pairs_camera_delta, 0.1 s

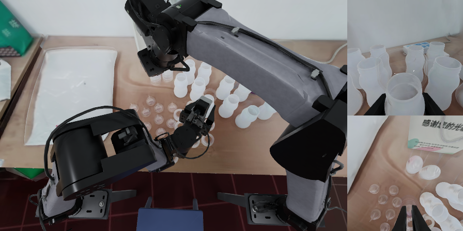R -50 -151 494, -24 -5 97, 85 -48 19, 9. L 109 -35 553, 53 -75 39, 85 49 -21, 49. Camera 573, -1 -40 -92

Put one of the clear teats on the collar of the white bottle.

R: position x=+32 y=+7 z=-45 rotation rx=+0.2 ry=-5.5 rz=-10.9 grip=-5 | L: position x=+0 y=+0 z=+0 rotation rx=+0.0 ry=+0.1 rz=+0.0 grip=-42
